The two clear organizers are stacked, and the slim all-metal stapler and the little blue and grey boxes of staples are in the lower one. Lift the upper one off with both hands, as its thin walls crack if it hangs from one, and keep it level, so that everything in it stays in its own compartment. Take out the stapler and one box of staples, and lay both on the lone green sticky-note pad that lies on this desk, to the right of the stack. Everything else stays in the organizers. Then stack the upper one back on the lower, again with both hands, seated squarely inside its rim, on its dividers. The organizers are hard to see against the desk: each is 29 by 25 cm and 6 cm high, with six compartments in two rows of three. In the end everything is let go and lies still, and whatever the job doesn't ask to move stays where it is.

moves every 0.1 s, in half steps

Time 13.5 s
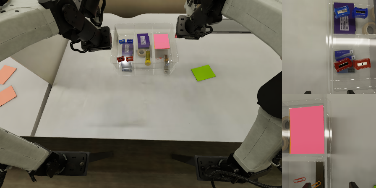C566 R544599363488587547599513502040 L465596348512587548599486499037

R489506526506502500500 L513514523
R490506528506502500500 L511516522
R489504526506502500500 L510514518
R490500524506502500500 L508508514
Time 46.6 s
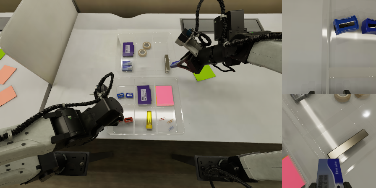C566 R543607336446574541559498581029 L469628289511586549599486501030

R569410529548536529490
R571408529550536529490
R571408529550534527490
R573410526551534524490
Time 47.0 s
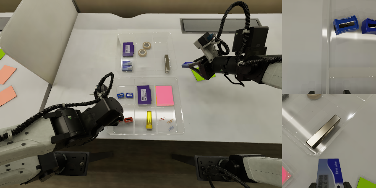C566 R556608335451566558575498566029 L469628289511586549599486501030

R573410526551534524490
R576410525551534522490
R576414525552532520490
R576418525551530518490
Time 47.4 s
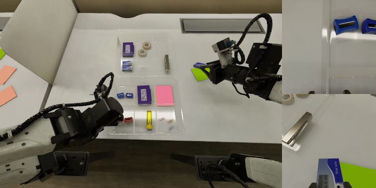C566 R570611334460557572588501548029 L469628289511586549599486501030

R572430524551526516490
R570436525550524512490
R562450527548520508490
R556468527543514506490
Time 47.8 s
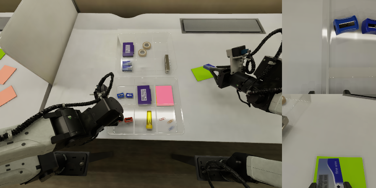C566 R581615333469549582594504533029 L469628289511586549599486501030

R535460527539508503490
R527456527537502499490
R522450531539500497490
R525462528537500497490
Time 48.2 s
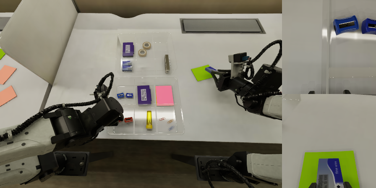C566 R586621333472546584596505529029 L469628289511586549599486501030

R520460523532498497490
R514452525532496495490
R512444528534496494490
R512450526531496493490
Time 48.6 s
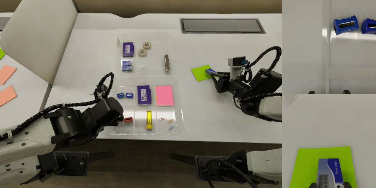C566 R587625334472544586596506528029 L469628289511586549599486501030

R511456522527496494490
R510454520527496494490
R511452522527496494490
R510454520527496494490
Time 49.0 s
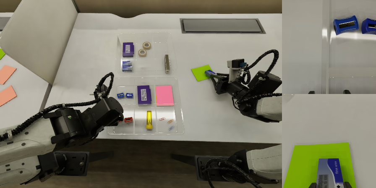C566 R588627334472543586596506528029 L469628289511586549599486501030

R510452520527496492490
R508446521527496492490
R506444521525496493490
R506444521525496493490
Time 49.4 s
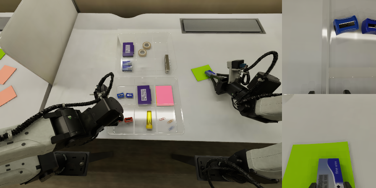C566 R589628334472542586596505528029 L469628289511586549599486501030

R506444519523496493490
R506444519523496493490
R505448517521496494490
R505452517519496494490
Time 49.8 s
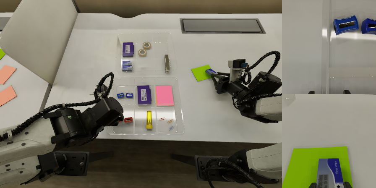C566 R589626335471539588596504529029 L469628289511586549599486501030

R504460513515498495490
R503468511511498495490
R503482510507500496490
R504492505
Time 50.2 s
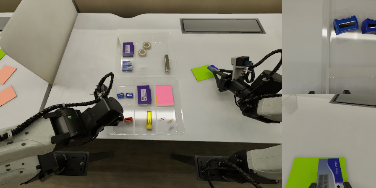C566 R589621336471534590595501530029 L469628289511586549599486501030

R504498505
R503500503
R503500503
hold
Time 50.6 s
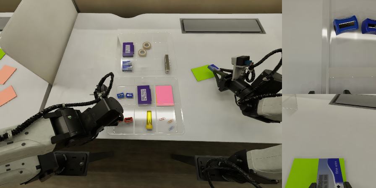C566 R589621336471533590595500531029 L469628289511586549599486501030

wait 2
R502504499
R502504499
R500504500
hold
R503518503
R506530507
R506532507
R506538505
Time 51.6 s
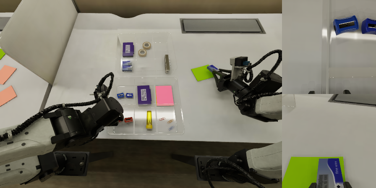C566 R590624337471534589595500530029 L469628289511586549599486501030

R505530503500502500490
R506528505
R507526504
R505524503
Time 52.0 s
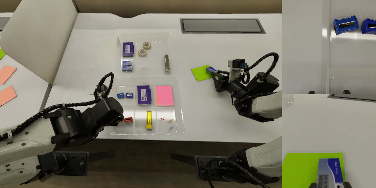C566 R590627338472534590595500530029 L469628289511586549599486501030

R504524501
R502526499
R502524499
R502518499
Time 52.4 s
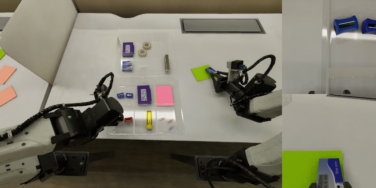C566 R590629338472533590595500530029 L469628289511586549599486501030

R501514498
R501514496
R501516496
R501514496
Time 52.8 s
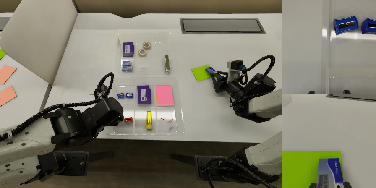C566 R591629338472532590595499530029 L469628289511586549599486501030

R499514496
R498512494494502502519
R498512494494502502519
R498512494494502502517
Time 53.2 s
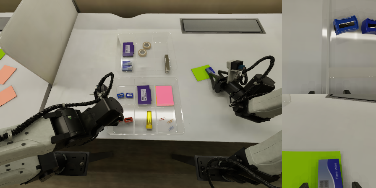C566 R591630339472532591595498530046 L469628289511586549599486501030

R498512494495502504500
R498510494
R496506495
R497504497
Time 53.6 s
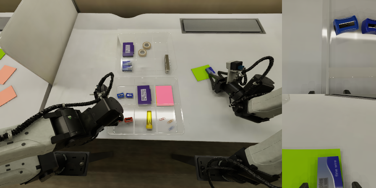C566 R591631338473533590596499529046 L469628289511586549599486501030

R497502497
R497502497
R497502497
R497500497
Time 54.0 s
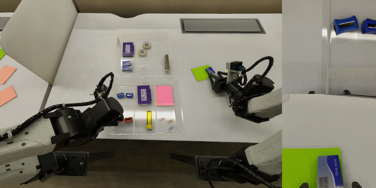C566 R591631338473534590596500529046 L469628289511586549599486501030

hold
hold
hold
hold
R501474496
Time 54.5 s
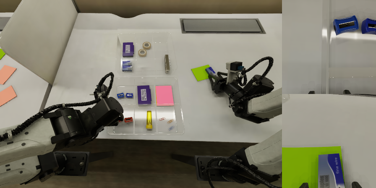C566 R591631338473534590596501529046 L469628289511586549599486501030

R502450493
R493422496493502496500
R485404505487502491500
R471412509472506490500
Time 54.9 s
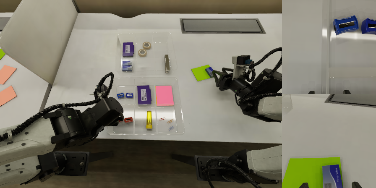C566 R590619337475536590596500527046 L469628289511586549599486501030

R458432515459508489500
R450454513448512488494
R448472507442516488494
R442488503440520489494
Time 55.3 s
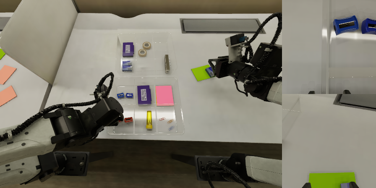C566 R579608342478554581596499527040 L469628289511586549599486501030

R441496499440522489500
R439502497446522487500
R440510501448524486500
R440524501448524486500
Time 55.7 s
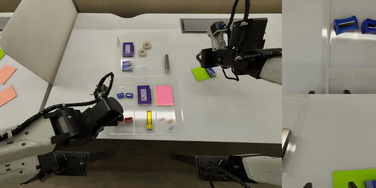C566 R565607344485573567598500522039 L469628289511586549599486501030

R438524502450524486500
R439516504454524487495
R437510504456522486495
R436508502456522486500
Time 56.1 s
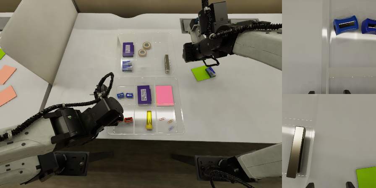C566 R551609347492586550599500516034 L469628289511586549599486501030

R437510498456522486500
R464510490465518488500
R472512483467516487500
R478512482469514486500
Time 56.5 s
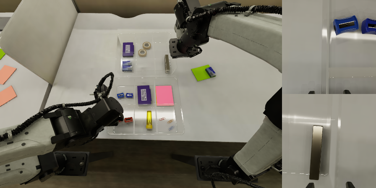C566 R541611348498593536600498509034 L469628289511586549599486501030

R471508494473512487500
R476508490476508488500
R483514484478506490500
R493516483483506491500
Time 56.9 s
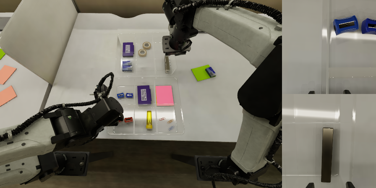C566 R536612350501596529600497506034 L469628289511586549599486501030

R496516487485506492500
R493516490487504491500
R490514495489502493500
R490512495489502493500
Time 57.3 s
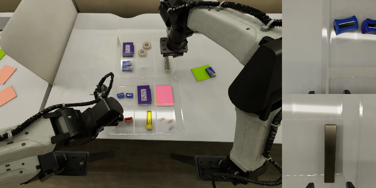C566 R534615349503597524600496504034 L469628289511586549599486501030

R492512494489502493500
R494510495492502494500
R498506492494500493500
R502502491494500493500
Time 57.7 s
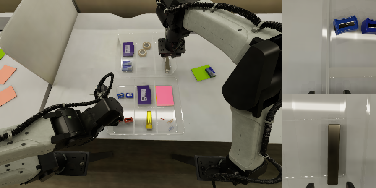C566 R533616349504598522600495503034 L469628289511586549599486501030

R502500493496500495500
R503500495496500495500
R501502496496500495500
R501502496496500495500
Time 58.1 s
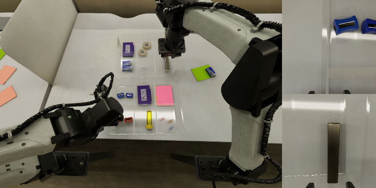C566 R533616349505598521600494503034 L469628289511586549599486501030

R501502496
R503502495
hold
hold
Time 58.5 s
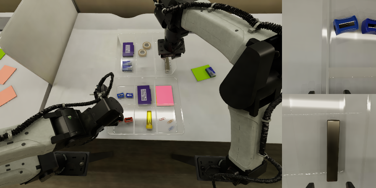C566 R533616348506598520600493503034 L469628289511586549599486501030

hold
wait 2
R502518512
R502536520501502504500
R503552524
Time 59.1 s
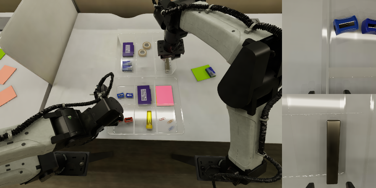C566 R533619348507598518600492503034 L469628289511586549599486501030

R502560527
R503564524
R506568521
R508564514
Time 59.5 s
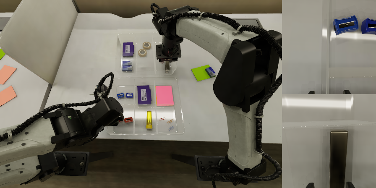C566 R533627350507598518600492503034 L469628289511586549599486501030

R510558512
R507540510
R505526511504498505500
R505516511
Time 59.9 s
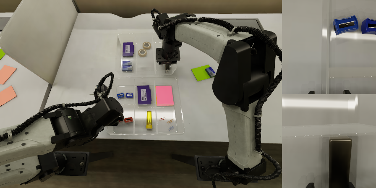C566 R533631351507598519600492502034 L469628289511586549599486501030

R506514507
R507514504
R507514502
R505510503499498504467
